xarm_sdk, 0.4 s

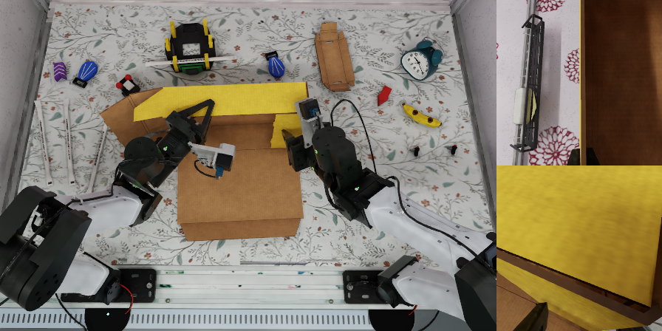R 326 -100 112, 77 35 -52, 41 -91 -2, 54. L 346 85 179, 80 -61 1, 1 0 -100, 3. Camera -6 11 867, 31 -1 -95, 1 -100 1
right.set_servo_cartesian([326.0, -99.6, 111.9, -178.0, -58.3, 22.2])
right.set_gripper_position(506)
left.set_servo_cartesian([346.0, 84.6, 178.9, -89.4, 0.6, -127.3])
left.set_gripper_position(24)

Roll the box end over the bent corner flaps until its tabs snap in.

right.set_servo_cartesian([348.4, -115.5, 123.4, -179.0, -61.8, 2.9])
right.set_gripper_position(231)
left.set_servo_cartesian([337.6, 73.8, 178.0, -89.7, 0.2, -131.2])
left.set_gripper_position(0)
